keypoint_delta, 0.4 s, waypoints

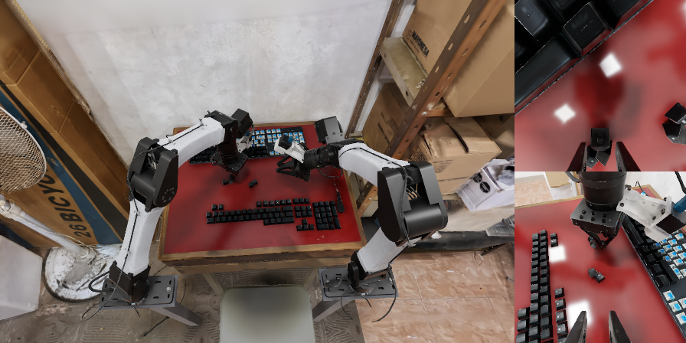R 62 732 490, -80 58 15, 19 2 98, 22. L -94 817 534, 3 100 4, 85 0 -53, 26. Camera 853, -1 84 54, 100 1 0

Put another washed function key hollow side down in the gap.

R500500500501500504499500496 L502520503493500495501500491
